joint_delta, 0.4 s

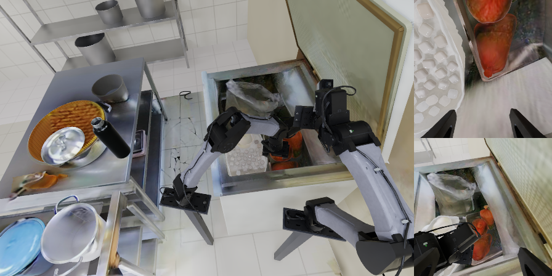R joints 22 52 66 -49 18 11, 273 -191 656, 82 2 -57, 3 -100 1, 92. L joints -50 133 96 -45 2 -48, 294 -110 321, 7 -12 -99, -6 -99 11, 65. Camera -261 -17 1222, 55 23 -80, 22 -97 -13

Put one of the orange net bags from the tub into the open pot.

L467605571523479454501
